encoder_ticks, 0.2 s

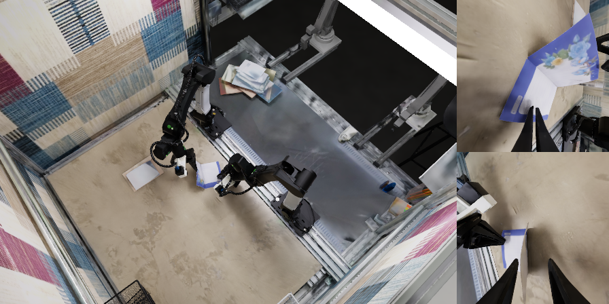R joints 21 82 49 -40 -35 -29, 229 -114 89, 1 61 -79, 82 -46 -35, 46. L joints -75 89 27 19 -16 -82, 131 -30 29, 42 -61 -67, 6 -72 69, 4. Camera 485 467 1491, -28 -35 -89, -77 63 0
2282,2984,2602,1595,1654,1723,46,1193,3065,2358,2264,1870,1119,4

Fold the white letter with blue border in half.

2300,2988,2529,1675,1630,1732,45,1200,3102,2338,2329,1892,1131,3
